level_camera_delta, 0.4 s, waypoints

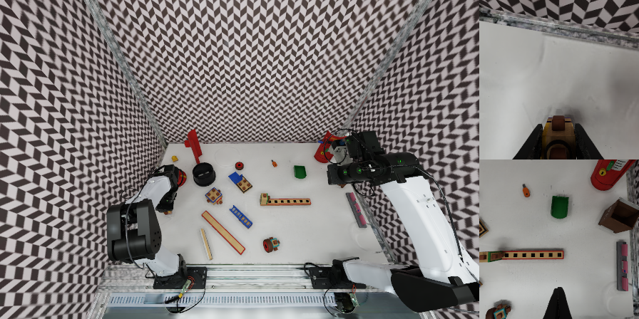R 337 515 336, -1 88 47, 100 -1 5, 0. L -367 732 306, -48 87 -9, -18 0 98, 32. Camera 797, -1 78 63, 100 1 0

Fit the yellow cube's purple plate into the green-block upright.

R500500500500500500500 L504457495500500500468
